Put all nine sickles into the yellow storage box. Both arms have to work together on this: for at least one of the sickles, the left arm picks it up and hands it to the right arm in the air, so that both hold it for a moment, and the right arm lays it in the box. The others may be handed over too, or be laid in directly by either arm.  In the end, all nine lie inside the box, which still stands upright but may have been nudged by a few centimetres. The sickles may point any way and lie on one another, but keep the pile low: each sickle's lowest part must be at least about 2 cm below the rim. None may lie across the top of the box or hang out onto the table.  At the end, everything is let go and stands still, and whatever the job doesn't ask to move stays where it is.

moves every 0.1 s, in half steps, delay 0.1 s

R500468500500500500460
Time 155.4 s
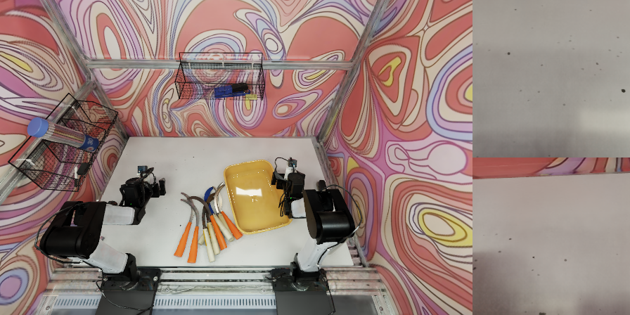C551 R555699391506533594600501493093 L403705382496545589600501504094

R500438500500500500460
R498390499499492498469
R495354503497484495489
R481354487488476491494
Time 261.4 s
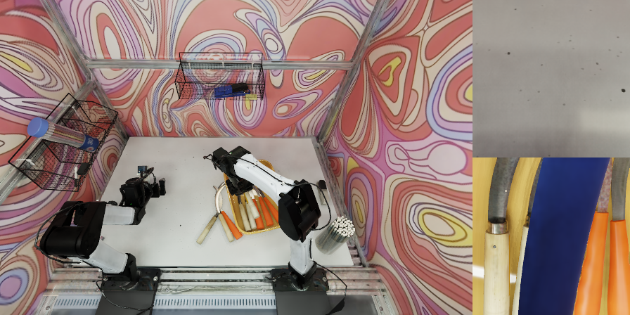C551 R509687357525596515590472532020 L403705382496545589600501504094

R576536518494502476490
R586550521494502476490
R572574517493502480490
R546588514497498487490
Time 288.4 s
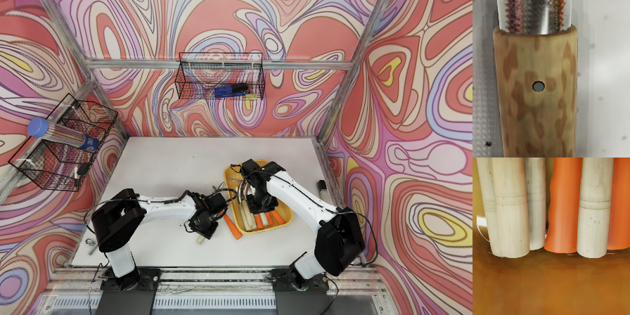C551 R520688334502600499597499523033 L466723325500600498588499452047

L494500500
L494500500
L494500500
L494500498
L494500498
L494500498
L496500499
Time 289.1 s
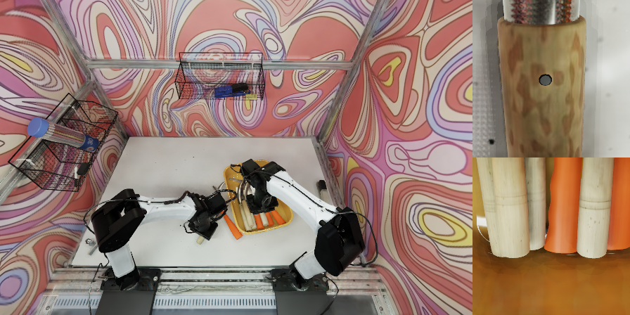C551 R520688334502600499597499523033 L466723324500600499588500452047

L497500497
L497500497
L497500497
hold
R500500500500500500527 L497500497498500499460
R500500500500500500527 L499500498498500499460
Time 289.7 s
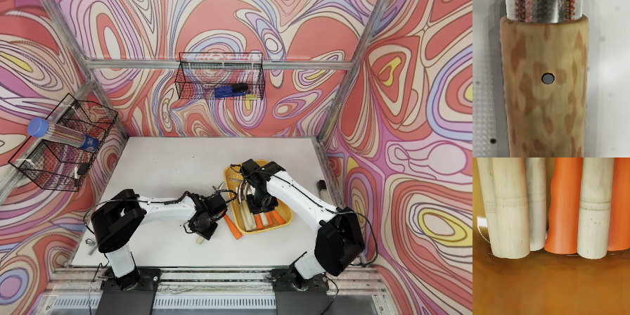C551 R520688334502600499597499523038 L465723324499600499588500452037

R500500500500500500515 L501500498498500499473
L502500499498500499479
L502500499498500499479
L502500499498500499479
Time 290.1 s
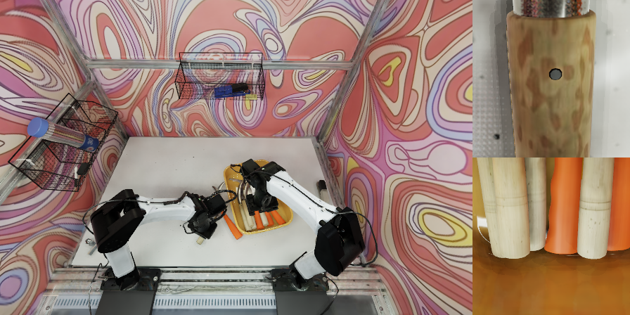C551 R520688334502600499597499523058 L465723324499600499588500452022

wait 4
R488492507498502514500 L502484501
R476486514499504527500 L502466501
R468480520499506537500 L503438503
R463476523501506542500 L507412504
R468476518503502534500 L511418507504500493490
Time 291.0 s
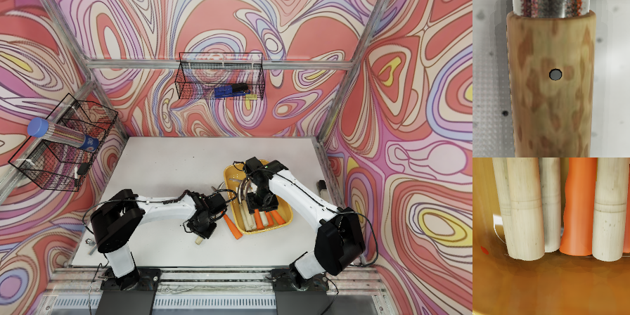C551 R518688335492600496598508518058 L464720323496600496588502452022

R466472518505502536500 L512416509504496476490
R467470516506502541500 L508422508499490465490
R466468518504504547500 L510424511496486453490
R464466517506504549500 L514430510495486447490
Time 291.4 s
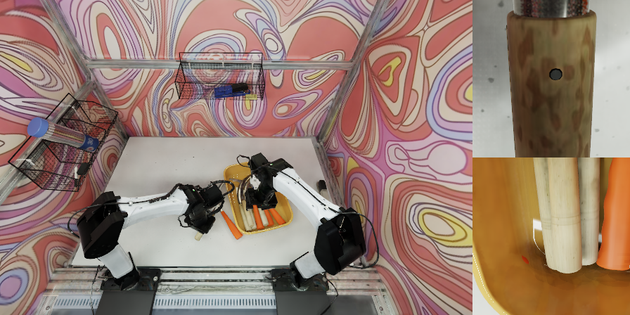C551 R515686337476597496596524514058 L464709324505600496589494455022

R463468515505502551500 L519440507494488445490
R463468515507502552500 L527444509495490443490
R463466515507502552500 L535444516497492439490
R462462517509502552500 L538440520500492436490
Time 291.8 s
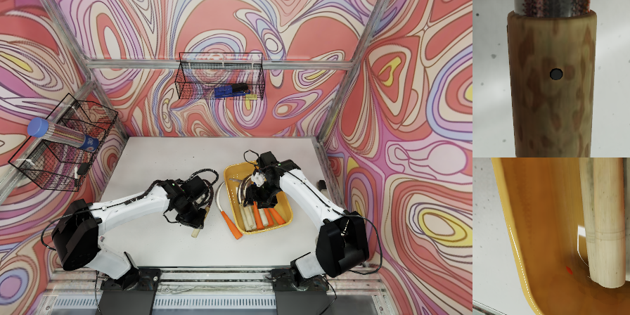C551 R511685339456590496590544508058 L463702324526596491590473467022

R462460519511502553500 L540438521503492435490
R462460517510504554500 L539436525503490433490
R462458517510504554500 L540434527503490433490
R464456519508506554500 L542432530503490433490
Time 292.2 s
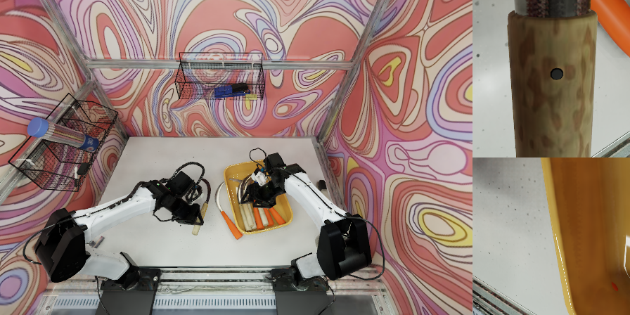C551 R508684341438578498578562505058 L464697325549587490583450477022

R463452521510506554500 L541430532505490433490
R465452524510506554500 L541428532506488431490
R465450522510506554500 L539424533508488430490
R465446524510506554500 L538420535508488430490
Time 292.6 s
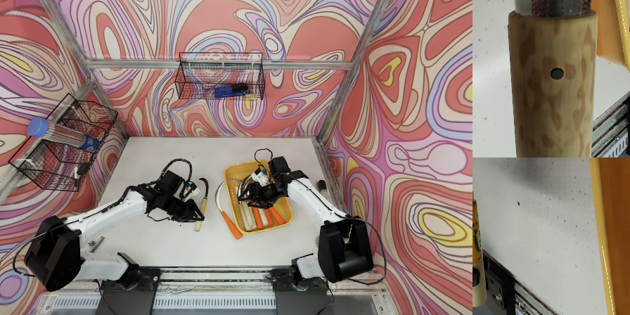C551 R504682342422563501563578500058 L466693328569571492570430488022

R467444524510506556500 L537416539510488430490
R466440526512508557500 L536412543512488431490
R468438529514508556500 L534410544512488431490
R468434529514506556500 L531404546515488429490
